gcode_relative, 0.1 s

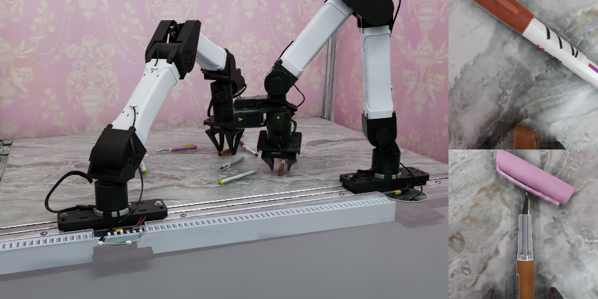R 174 -126 14, 43 -25 -86, -51 -86 -1, 35. L 366 -50 13, 8 -12 -99, -82 -57 0, 41. Camera -898 383 376, 91 -31 -26, -32 -95 0

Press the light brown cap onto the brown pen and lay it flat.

T1 G91 G1 X0.1 Y-0.2 Z0.8 A-0.1 B0.0 C0.0 S31.2
T2 G91 G1 X-0.2 Y0.5 Z-0.1 A0.0 B0.0 C0.0 S37.2
